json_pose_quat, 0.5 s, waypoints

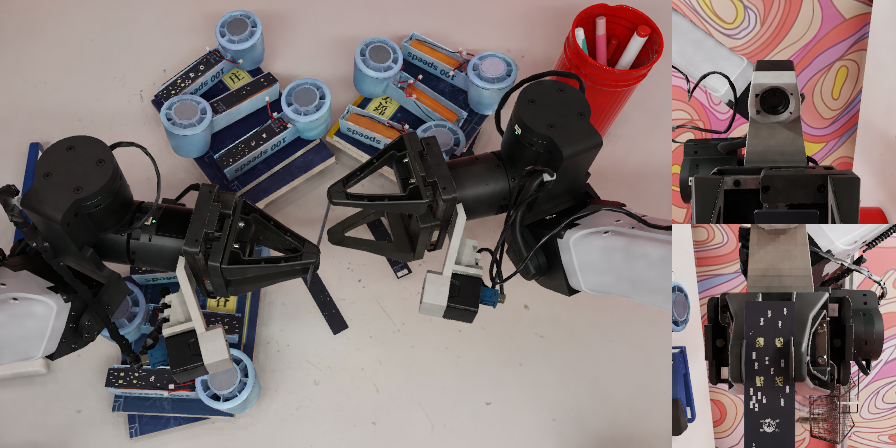R 253 -17 209, -22 98 -1, 3 1 100, 73. L 214 17 207, -16 -99 -1, -3 1 -100, 19. Camera -2 -3 711, 44 -2 -90, -2 -100 1
{"right": {"position": [0.253, -0.017, 0.209], "rotation": [0.088, 0.066, -0.707, -0.699], "gripper": 0.073}, "left": {"position": [0.214, 0.017, 0.207], "rotation": [0.069, -0.047, -0.709, 0.700], "gripper": 0.019}}

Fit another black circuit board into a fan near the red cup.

{"right": {"position": [0.256, -0.009, 0.209], "rotation": [0.074, 0.063, -0.705, -0.702], "gripper": 0.074}, "left": {"position": [0.214, 0.016, 0.213], "rotation": [0.063, -0.053, -0.706, 0.703], "gripper": 0.000}}
